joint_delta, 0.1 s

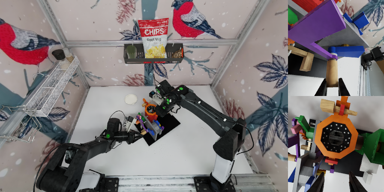R joints 37 111 109 -68 -2 -7, 351 -33 182, 24 24 -94, 71 -71 0, 41. L joints -18 82 23 19 54 -13, 241 87 85, 18 -91 -38, -60 -40 69, 17. Camera -51 62 798, 65 0 -76, -1 -100 -1

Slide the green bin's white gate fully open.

R500500500500500500501 L433473440587442426483
